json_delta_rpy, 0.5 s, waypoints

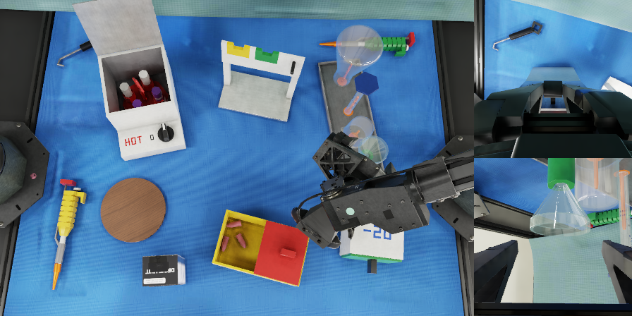R 28 -224 119, 55 -44 -71, 62 79 0, 65. L 269 218 218, 2 1 -100, 24 -97 0, 22. Camera -180 4 819, 27 0 -96, 3 -100 1

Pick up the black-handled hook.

{"right": {"position": {"x": 0.1, "y": -0.1, "z": -0.9}, "rotation": {"roll": 0.4, "pitch": 0.0, "yaw": 0.2}, "grip": 0.97}, "left": {"position": {"x": -0.7, "y": -1.0, "z": 2.8}, "rotation": {"roll": -0.5, "pitch": -0.6, "yaw": 0.1}, "grip": 0.53}}
